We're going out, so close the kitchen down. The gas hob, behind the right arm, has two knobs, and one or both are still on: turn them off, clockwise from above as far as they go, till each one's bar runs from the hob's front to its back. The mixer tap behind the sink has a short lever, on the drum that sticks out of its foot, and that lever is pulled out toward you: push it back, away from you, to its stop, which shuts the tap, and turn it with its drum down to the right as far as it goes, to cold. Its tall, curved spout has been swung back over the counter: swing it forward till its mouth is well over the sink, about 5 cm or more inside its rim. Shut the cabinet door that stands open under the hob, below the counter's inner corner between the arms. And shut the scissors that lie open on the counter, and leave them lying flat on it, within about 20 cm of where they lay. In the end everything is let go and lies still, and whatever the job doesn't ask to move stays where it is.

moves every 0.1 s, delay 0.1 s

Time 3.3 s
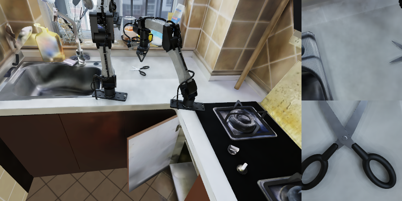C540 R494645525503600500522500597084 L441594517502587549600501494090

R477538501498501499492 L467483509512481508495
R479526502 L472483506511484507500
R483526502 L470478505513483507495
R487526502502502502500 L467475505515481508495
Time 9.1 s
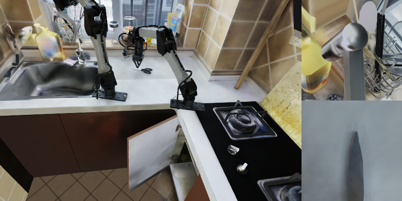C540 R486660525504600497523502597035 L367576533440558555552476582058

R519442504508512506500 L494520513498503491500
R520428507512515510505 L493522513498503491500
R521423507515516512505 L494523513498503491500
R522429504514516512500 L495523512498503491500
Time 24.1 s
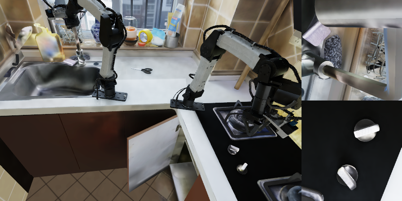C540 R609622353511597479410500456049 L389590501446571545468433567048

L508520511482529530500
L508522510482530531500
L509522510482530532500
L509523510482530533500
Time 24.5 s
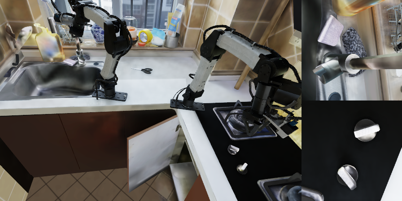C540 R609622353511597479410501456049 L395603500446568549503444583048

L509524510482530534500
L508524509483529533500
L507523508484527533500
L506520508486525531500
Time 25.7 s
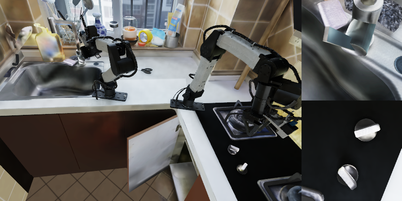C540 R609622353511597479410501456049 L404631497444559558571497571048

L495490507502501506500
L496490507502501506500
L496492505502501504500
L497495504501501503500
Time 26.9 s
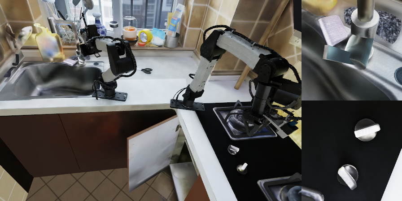C540 R609622353511597479410501456049 L402627499441553561572501569048

R500509503503493502500 L492507501506504496495
R499517505505486505500 L483512503511508492495
R499524507507479507500 L477515506516512489500
R499529508508475509500 L481512515520518489500
R499529509508473509500 L486506522524523491500
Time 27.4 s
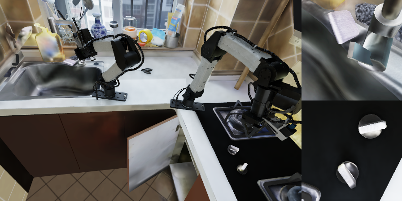C540 R609626354509598485415500447049 L394634496444555563570490571043

R498528510508472509500 L487501523526524493500
R498527511508471509500 L488494525526523496495
R498527512509471509500 L489492527524522497495
R498526511509472509500 L493490529519518500500
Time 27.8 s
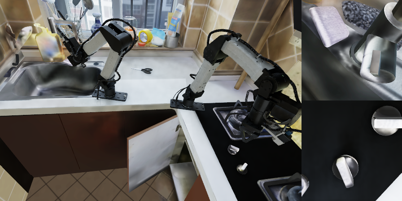C540 R609635357504600494430499429049 L387643500461549578575468558040

R498524511508475509500 L494487528515514501500
R496520510507478508500 L494482525512510503500
R495513508505484506500 L493481522510507503500
R494507505503490505500 L494482522508506502500
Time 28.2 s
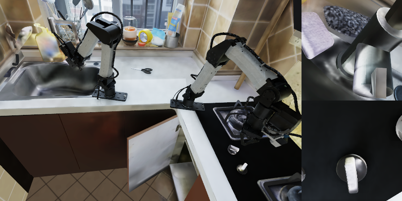C540 R610641360500600501445501417049 L385646505469543585578461548039

R493504503502494504500 L496484520506505502500
R493503503502495504500 L496486518505504501500
R493503503502496504500 L496488517505503500500
R493503503502496504500 L494490516504502500500
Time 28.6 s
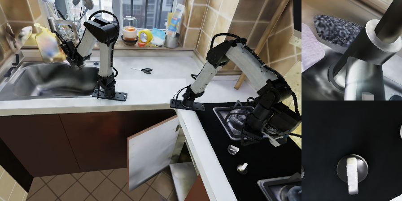C540 R610642360499600502450501413049 L384645510471539588581461544039

R494503503502497504500 L493490513504502500500
R496503502502498503500 L493489510503501501500
R497501501 L494489508
L495489507
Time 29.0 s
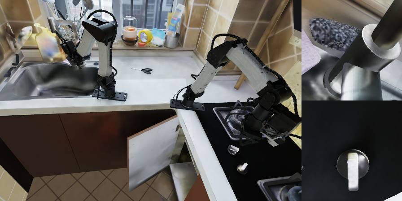C540 R609643361496600504453502412049 L384645512472538588581460543039

L496490506
R501498499 L495490506
R501498498 L497492505
R501498498 L499496504
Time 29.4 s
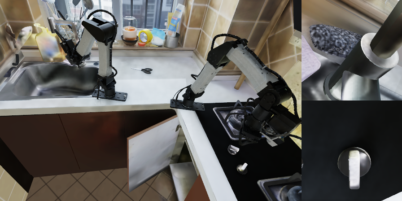C540 R608643362495600505453502412049 L382643513472537589582461542039

R501498498 L501500502
R501498498
R501498498
R501498498
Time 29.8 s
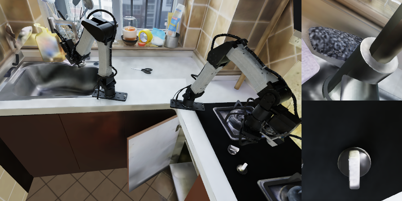C540 R608643362495600505453502412049 L382643514472537589581460542039

R501498498
hold
hold
hold
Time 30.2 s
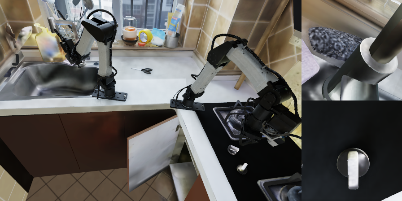C540 R609643361496600504453502412049 L382643514472536589581460542039

hold
hold
hold
L500499500500500500481
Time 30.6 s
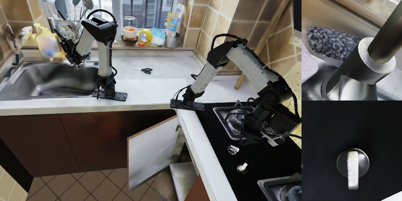C540 R609643361496600504453502412049 L383643514473536589582460541039

L500500500500500500481
L500500500500500500490
hold
hold
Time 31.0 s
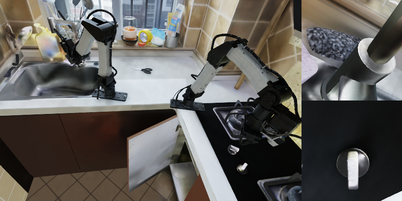C540 R609643361496600504453502412049 L382642514473536589582460541020

hold
L500500499500500500485
L500500500500500500485
L500500500500500500495
L499501499
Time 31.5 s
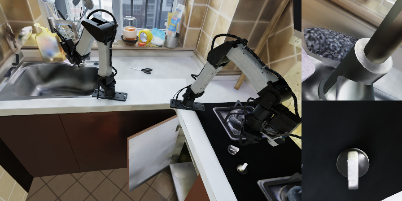C540 R609643361496600504453502412049 L383642514474536590582459540006

L499501499
L498501499
L500499500496499505505
L502498502493498511500
L505496504490499517500
L506496506488499522500
L507496507486499525500
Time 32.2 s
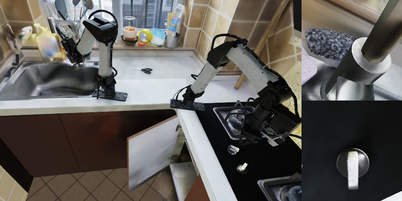C540 R609643361496600504453502412049 L383641515471538588585467542006

L507496509484499526500
L507497510483499527500
L507498510482499526500
L507499509481498526500
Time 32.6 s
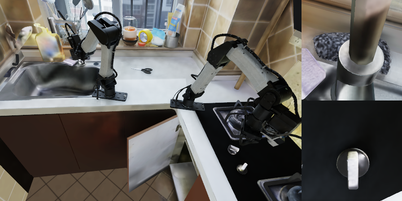C540 R609643361496600504453502412049 L385640517462543582589494545006

L507501509481498525500
L507502509481498525500
L506503509481498524500
L506504508481497524500
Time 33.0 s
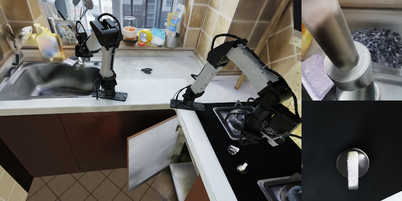C540 R609643361496600504453502412049 L387639519450546573586524544006

L506504508481497523500
L505505508482497523500
L504506508482497523500
L504507509483497524500
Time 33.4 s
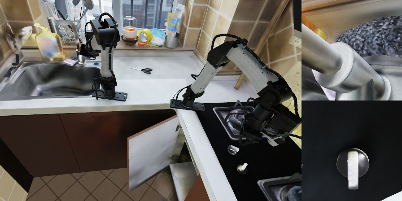C540 R609643361496600504453502412049 L390639522437546562576551539006

L503507509483496524500
L502507508484496524500
L501508508485496523500
R499515501500500500496 L501507507486496522500
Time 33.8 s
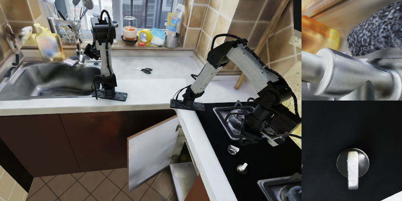C540 R609643361496600504453502412049 L392640524424540551559575530006

R498530502500499500500 L500507506487497521500
R498536502 L499505506491498516500
R500539500 L500505507491499516500
R503538495497498498500 L500506508490499518500
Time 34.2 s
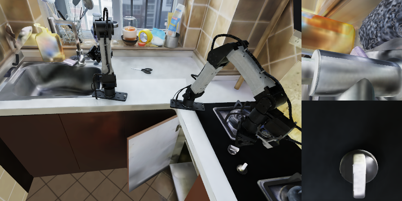C540 R607650363494600507453503412047 L394641525414529541540589521006

R503533494497498498500 L500508508488498521500
R503527495497498498500 L499508508488498522500
R504516494497498498500 L499504507492501514500
R503510496497498498500 L499504507492503508500
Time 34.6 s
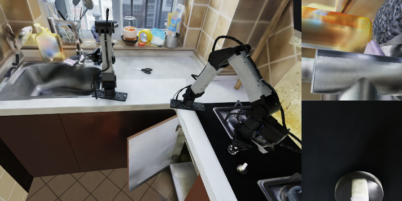C540 R607657363494600506453503412047 L395643526407515533521597516007

R501508498 L499505507491505503500
R500508500 L499505507491505502500
R500507501 L500506507491506502525
R500506501 L500506507491506501525
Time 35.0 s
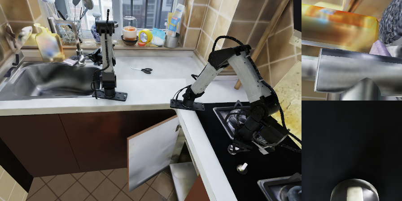C540 R608658362496600504453502412047 L395642526406509532515597516012

R500505501 L499505505493504501515
R500503500 L498502500496501500500
L498502498
L499502497
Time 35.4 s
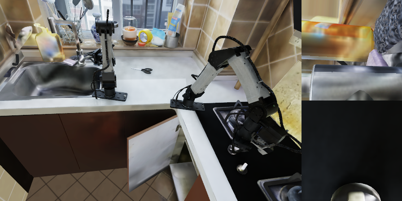C540 R608660362496600504454502411047 L395643529408510537515599509032

L499502497
L499502497
L513497492
L524494489
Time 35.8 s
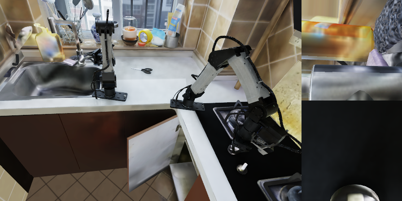C540 R608660362496600504455501411047 L395643529408511537515599508032

L529490485
L523489486502497500500
L517490484502496500500
L514493482501495500500
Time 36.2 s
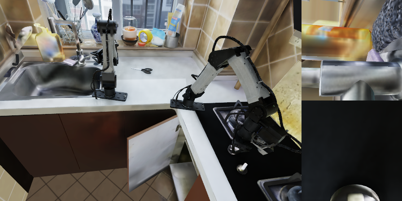C540 R608660362496600504455501411047 L402641528409511539515599507032

L516493482500496500500
L515492484501496500500
L512494484501496501500
L510495484500496501500
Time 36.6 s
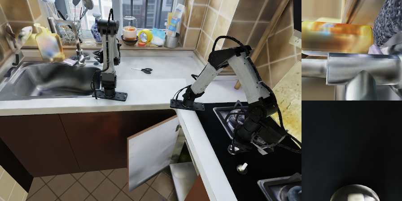C540 R608660362496600504455501411047 L407639526408511538515599508032

L509496485500496501500
L509494486501496500500
L510493486502497500500
L507495487501497500500
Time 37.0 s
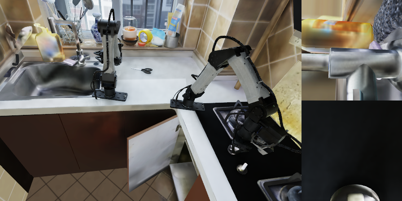C540 R608660362496600504455501411047 L409639525408511538515599507032

L504497487501497501500
L502499488500497501500
L502498488500497501500
L502498489501497501500
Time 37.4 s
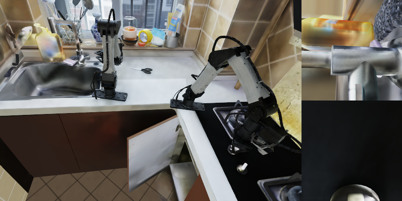C540 R608660362496600504455501411047 L410638524408511538515599507032

L502498490
L501497492
L500496495
L500497497
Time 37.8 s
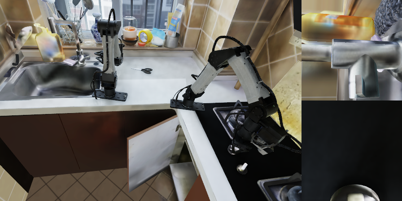C540 R608660362496600504455501411047 L410638522407510536514599508032

hold
hold
hold
hold
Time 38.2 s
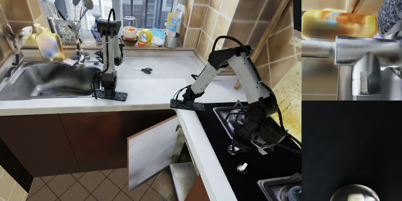C540 R608660362496600504455501411047 L411637522407510535514599509032

R500500500500500500477 L510502510497506498500
R500500500500500500477 L520503520495512497500
R500500500500500500472 L529503528493516496500
R500500500500500500484 L532503534493519494500
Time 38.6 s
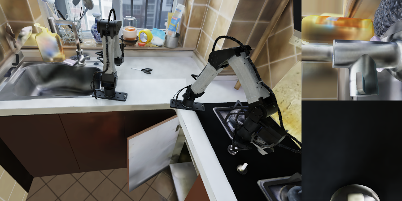C540 R608660362496600503455501411020 L414638523409512539515599505032

R500500500500500500493 L534502536493520494495
L536502534492520493495
R500500502501522500500 L538504531491520493495
R500500502501544500500 L540504529491520493500
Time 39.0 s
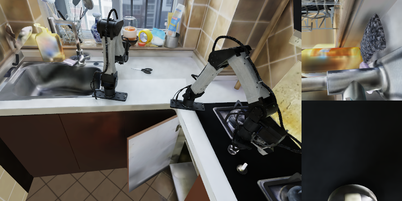C540 R608660362496600503453500412012 L424639531418519554519598494027

R500500502501563499504 L541504526491520493500
R500500502501573499500 L542504523490520492500
R500500502501577499500 L543502520490519492500
R501500502501579500500 L544501518490519492500
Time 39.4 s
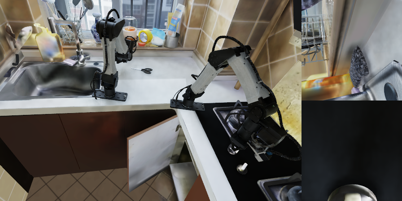C540 R608660360497600504415500447012 L435640537430528565521596481025

R501500503501580500490 L545502514490519492495
R502500503501581500490 L545503510489519492495
R502500503501581500504 L545501506488518492495
R503500503501581500500 L546500504488518492500
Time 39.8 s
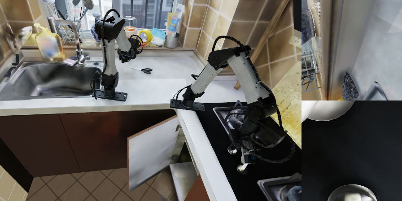C540 R607660359500600505402499520012 L448641540444539573522592467020

R504500503501581500500 L545499501488518492500
R504500503501581500490 L545500497487518492500
R505500503500581500490 L544499492487517493500
R505500502500581500504 L544498490486517493500
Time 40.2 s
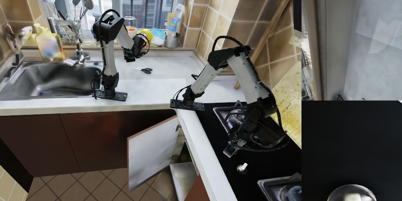C540 R605660359502600504443498582013 L461641539459550576519586453018

R506500502500559500490 L543497486486516493494
R506500501499537500500 L541497483485516493494
R506500500499520499526 L539496478485515493495
R506500500499515499526 L538496475484515493500
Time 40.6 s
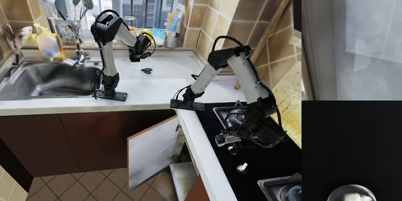C540 R604660360502600502489498599015 L473641534473561574514579440012

R506495500499512499528 L535495471483515493500
R505490500499506499509 L533494468483515494500
R504475499499497499505 L526493466483513495500
R503460498499490499500 L521493466484512496500
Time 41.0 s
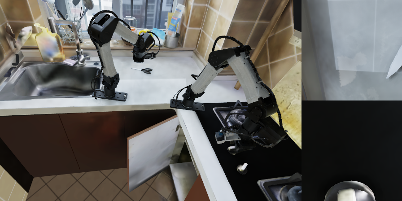C540 R604660360502600502499498600045 L482640526486572568507569428011

R503450498499485499500 L516493468485510497500
R501460500499474499500 L516493464485511497500
R499474505500464500500 L518492460484512497500
R497487507501457501500 L519491457483513497500
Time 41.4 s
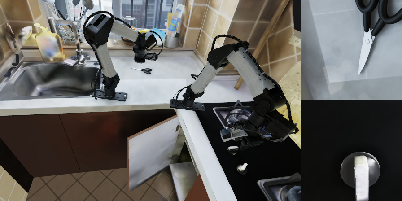C540 R606650358503600501487500599045 L487639516493580560500560420011

R499491504501453501500 L520491456483514498500
R503493487500461501500 L517493460485513499495
R506496471499470502500 L515495463486512499495
R508501457498477503500 L513495467487511499500
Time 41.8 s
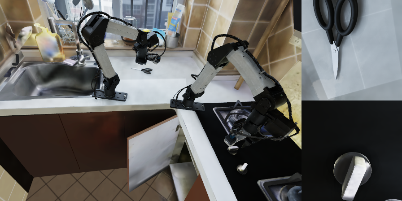C540 R606648358502600503453498588045 L492637505501587550488550414005

R504507468500484504500 L510494477490507498500
R498510469500487505500 L512494477490508498500
R496510465500488506500 L514494474490509498500
R498509459498488506500 L516494472490511498500
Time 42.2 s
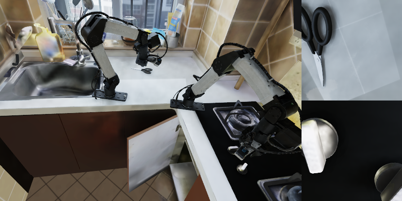C540 R610650347502600503441499581045 L495638498504590543481543412003

R496519469499490506500 L518494470490512498500
R492524483500492506500 L517494471490512498500
R492525490500494505500 L516494472491511498500
R493520489499495504500 L512494480492508498500
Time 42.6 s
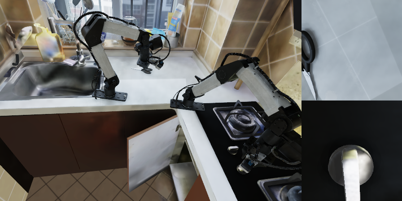C540 R611654340500600503436497577045 L499638490508593537470538412003

R494517489498496503500 L510494483493507498496
R494515490498496503500 L510494485493506498500
R494513491498497503500 L511494484494507498500
R494513491498497503500 L511494485494507498500
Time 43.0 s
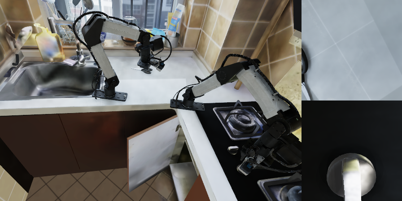C540 R611656339499600503435497576045 L501638487510594534465535413000

R495512491498497503500 L510495486494506499500
R494512491498497503500 L510495486494506499500
R494513491499497503500 L510495486494506499500
R494513492499497503500 L508496488494505499500
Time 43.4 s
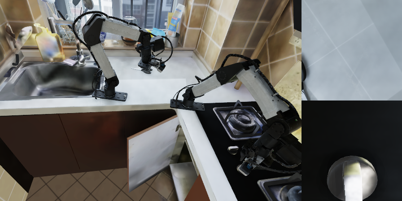C540 R611657339499600503434497575045 L503638484512594532461534414000

R494512492499497503500 L506496491494504500500
R495511492499497503500 L505496493495503500500
R495510492499497503500 L505496493495503500500
R495510492499498503500 L505496494495503500500
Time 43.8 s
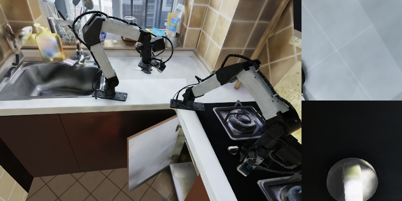C540 R610658339499600503434497575045 L504638482512594531460533415000

R495510492499498503500 L505496494495503500500
R495507493498498502500 L504498495496502500500
R497503494 L502501496497502501500
R499500496 L500503497
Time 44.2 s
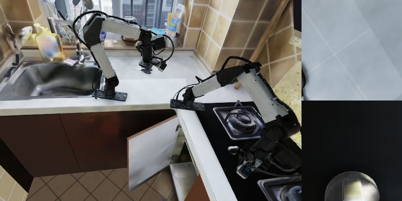C540 R609660338497600503433496574045 L505637481514595528459531414000

hold
hold
hold
hold
